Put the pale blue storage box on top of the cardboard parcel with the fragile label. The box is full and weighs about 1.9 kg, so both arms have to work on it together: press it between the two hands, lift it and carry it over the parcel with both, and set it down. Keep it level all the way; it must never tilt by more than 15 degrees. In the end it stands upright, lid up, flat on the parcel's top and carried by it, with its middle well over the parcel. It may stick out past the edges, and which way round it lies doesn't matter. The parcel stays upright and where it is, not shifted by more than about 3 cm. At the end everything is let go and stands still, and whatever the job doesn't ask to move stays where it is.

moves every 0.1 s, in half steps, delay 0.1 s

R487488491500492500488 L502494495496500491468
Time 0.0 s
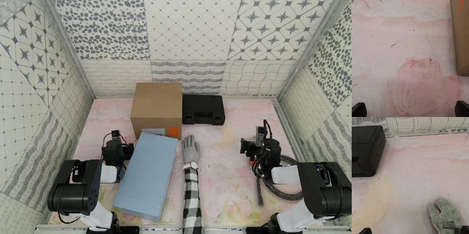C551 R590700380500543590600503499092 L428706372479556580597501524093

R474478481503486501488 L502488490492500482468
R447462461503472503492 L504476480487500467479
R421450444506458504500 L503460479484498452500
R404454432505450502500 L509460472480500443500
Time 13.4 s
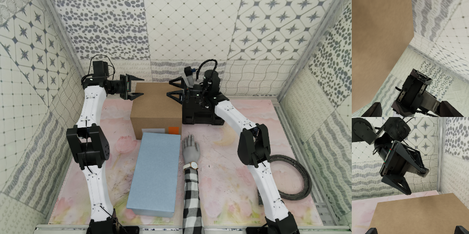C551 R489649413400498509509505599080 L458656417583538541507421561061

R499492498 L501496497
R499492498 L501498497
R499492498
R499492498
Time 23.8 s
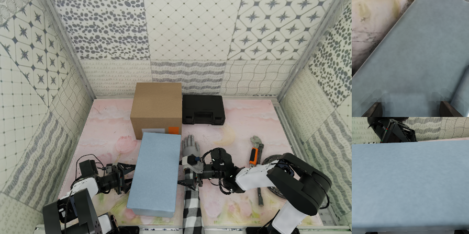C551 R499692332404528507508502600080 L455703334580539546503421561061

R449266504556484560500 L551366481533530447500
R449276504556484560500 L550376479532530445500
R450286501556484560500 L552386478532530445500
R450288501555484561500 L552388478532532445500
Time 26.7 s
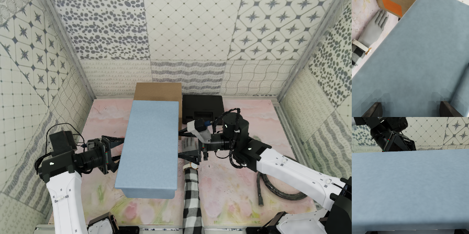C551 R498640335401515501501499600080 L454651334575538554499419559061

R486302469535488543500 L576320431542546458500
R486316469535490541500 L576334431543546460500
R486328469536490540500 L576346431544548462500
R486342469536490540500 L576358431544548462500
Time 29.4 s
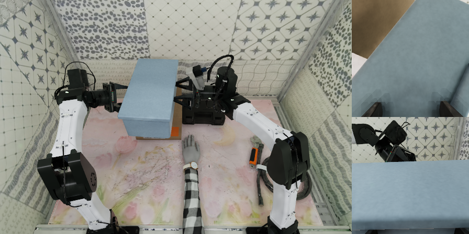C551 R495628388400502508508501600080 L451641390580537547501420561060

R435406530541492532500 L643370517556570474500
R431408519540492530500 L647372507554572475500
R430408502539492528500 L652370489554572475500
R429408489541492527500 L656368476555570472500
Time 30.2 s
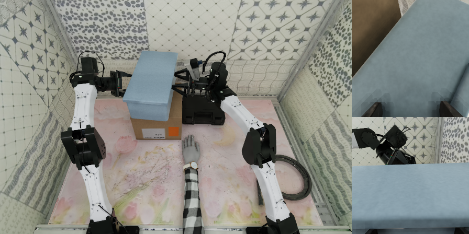C551 R494637413401497511511499599080 L450650417581537545504419559060

R433396427541490523500 L654362419556566474500
R436402428541490523500 L651366421556566474500
R438402428541490523500 L645362419557564476500
R442398428544490524500 L640354422560562477500
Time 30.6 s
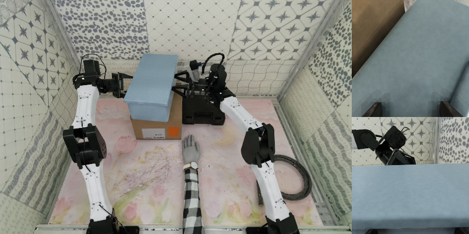C551 R494641414401498512512501599080 L450654418582537544503420560060

R442398432543490522500 L635354426558558477500
R445396435540490519500 L632354428552554480500
R445408439532490516500 L625364433544550480500
R446424446526490514500 L619378438538546482500
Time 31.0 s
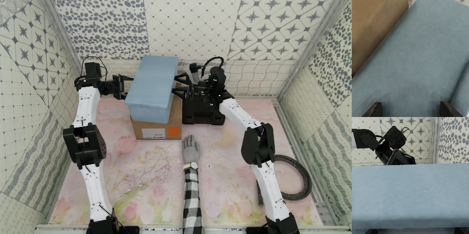C551 R494644415401497513513500599080 L450657419582537545504420559060

R449452457516492510500 L609404449530540484500
R452478467507492506500 L598428459521534488500
R459502479499494503500 L577458471512524492500
R469528490493496499500 L558486482501514497500
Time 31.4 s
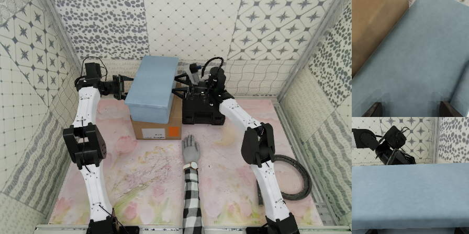C551 R494645415401497513513501599080 L450658419582537545504419559060

R466526489493496499500 L558486482503514497500
R465522487493496499500 L560484481503516497500
R463520486494496501500 L560484481500516496500
R464520488494496501500 L560484481500516496500
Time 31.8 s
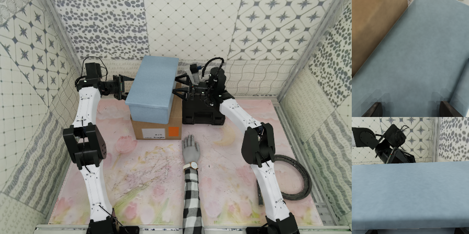C551 R494645415401498512512501599080 L450658419582536545504419558060

R463520486494496501500 L558484482500516496500
R463520486494496501500 L558484482500516496500
R463520486493496499500 L558484482500516496500
R463520486493496499500 L558484482500516496500
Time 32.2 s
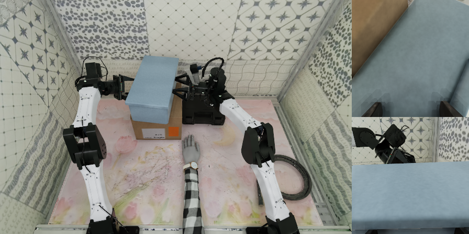C551 R494645415401497512512501599080 L450658419581537545505419558060

R464520488493498499500 L558484482499516494500
R478518495496498500500 L537498489499508498500
R490516502496500502500 L516512497496502502500
R512512503501502502500 L494518501495498504500
R537510503 L472526506495496504500
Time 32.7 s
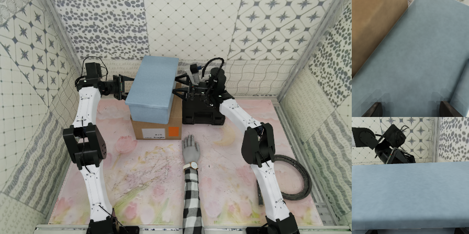C551 R494645415401497512512500599080 L450658419581537545505419558060

R556506474500502500500 L455520483496498506500
R578482446 L442512465
R593442424509502505500 L431506451
R602408422519502507500 L427494439504498505500
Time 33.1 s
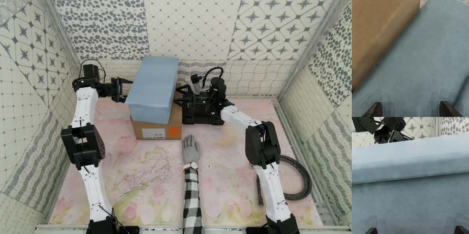C551 R498657409401501513513509599080 L446661416581540543505422562060

R590412436519502507500 L441474444509498505500
R572440451511502504500 L456462457513498505500
R547466474505502502500 L476466476514500507500
R531486490 L488480488511500506500
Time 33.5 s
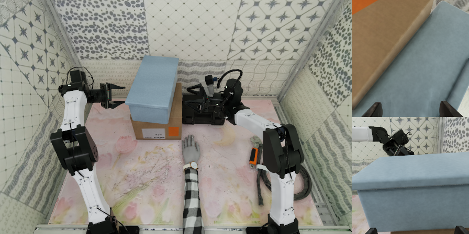C551 R509647399401498514514503599080 L437660408580540544503423564060

R524486500 L491490495509500505500
R523482502 L490492498507500506500
R523482502 L489486501509500505500
R523482502 L490484502511500506500
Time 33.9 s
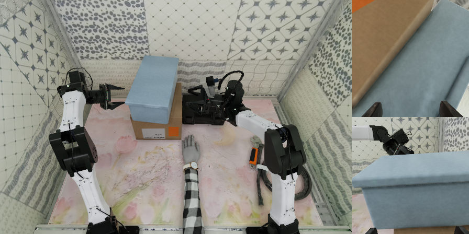C551 R509648398401498513513503599080 L437660406580540544504423564060

R521482501 L490482502509500505500
R515484500 L490482502509500505500
R505488497 L495484503508500503500
L498494501
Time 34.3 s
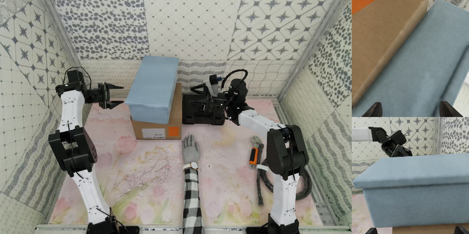C551 R512645398401498515515502599080 L436659407580540545505421561060

hold
R498506501
R499506503
R499506503
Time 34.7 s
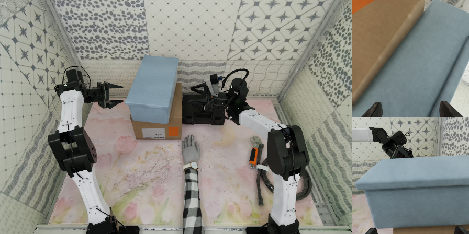C551 R513645398401497514514502599080 L436658407580540546506420560060

R499506503
R498506501
R499504503
R498504501
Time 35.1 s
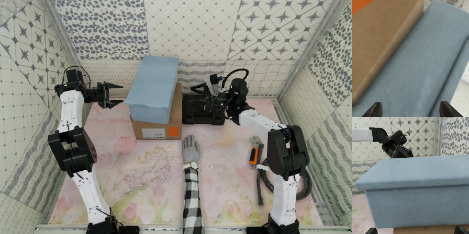C551 R512645398401498514514502599080 L436658407580540546506420560060

hold
hold
hold
hold
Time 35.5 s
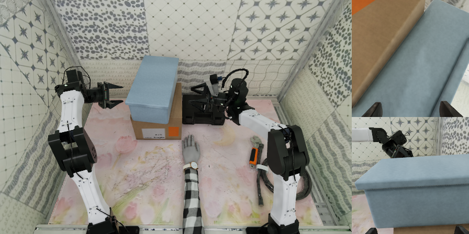C551 R512645398401498514514503599080 L436658407580540546506420560060

hold
hold
hold
hold
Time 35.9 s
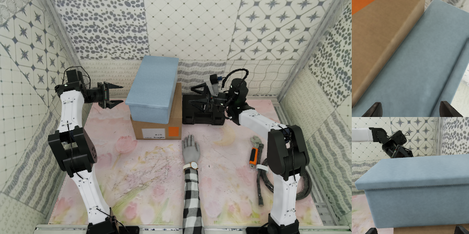C551 R512645398401498514514503599080 L436658407580540546506420560060

hold
hold
hold
hold
